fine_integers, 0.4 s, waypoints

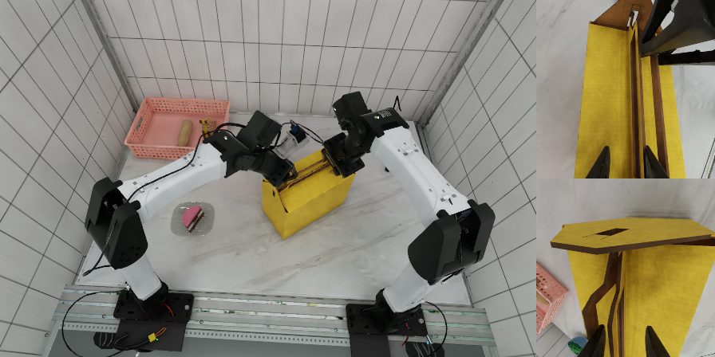R 342 -146 214, 29 21 -94, -76 -54 -35, 31. L 310 -41 216, 27 -62 -73, -80 -57 19, 31. Camera -145 0 856, 56 3 -83, 5 -100 1
34241,-14597,21357,-24986,12850,-2336,3114,30969,-4124,21566,23064,-10730,7515,3082

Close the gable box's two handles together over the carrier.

34128,-15402,27016,-24770,12640,-2372,3155,29770,-2354,26385,23013,-11023,7785,3176
